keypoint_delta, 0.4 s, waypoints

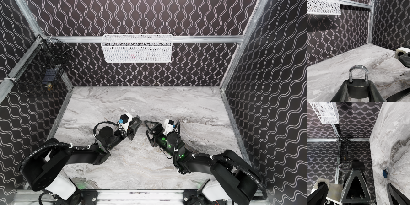R -35 706 407, -71 7 70, 4 100 -5, 92. L -86 705 447, 70 3 72, 72 2 -70, 32. Camera 892, 0 78 63, 100 0 0

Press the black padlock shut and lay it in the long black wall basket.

R500494500502484497496494505 L500500500477500522523501478
